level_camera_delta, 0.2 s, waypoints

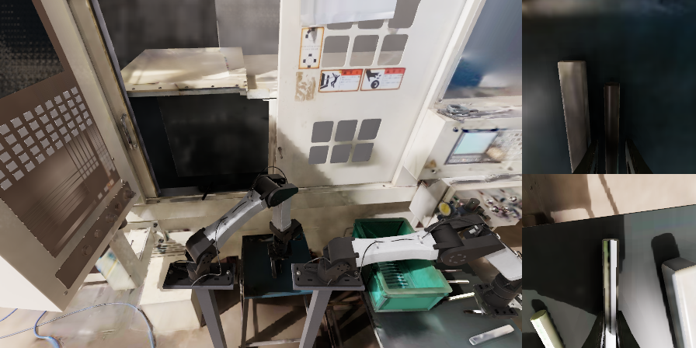R 740 876 367, 16 99 -1, -6 0 -100, 11. L 78 1009 658, -1 99 16, 100 -1 7, 26. Camera 890, 0 62 78, 100 0 0

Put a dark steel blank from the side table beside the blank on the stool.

R506475502500499500489 L507481507500500500501
